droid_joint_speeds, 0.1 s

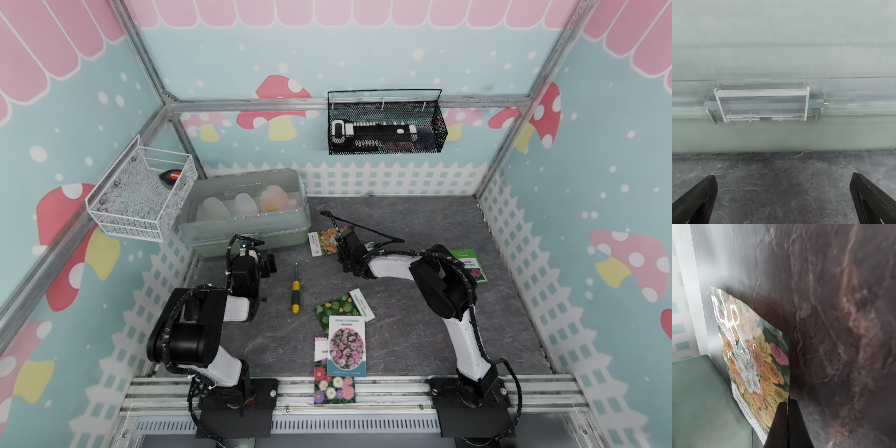R joints 41 126 79 1 16 105, 443 19 25, 68 22 -70, -66 -23 -71, 1. L joints -4 90 21 48 -11 -3, 387 319 91, 92 16 -36, 16 -99 -1, 96. Camera -123 55 881, 63 -1 -78, -1 -100 1

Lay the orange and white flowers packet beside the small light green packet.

[0.01, -0.01, 0.08, -0.12, 0.01, -0.02, 1.00, 0.00, 0.00, 0.00, 0.00, 0.00, 0.00, 0.00]
